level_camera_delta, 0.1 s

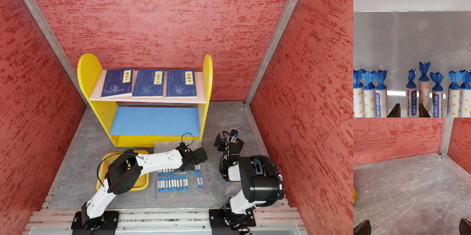R 275 772 494, 20 23 95, 98 5 -22, 93. L 29 858 359, -3 95 31, 100 0 8, 20. Camera 887, -1 77 63, 100 1 0

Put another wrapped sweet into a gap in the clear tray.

R500500500500500500500 L483445499501503497501
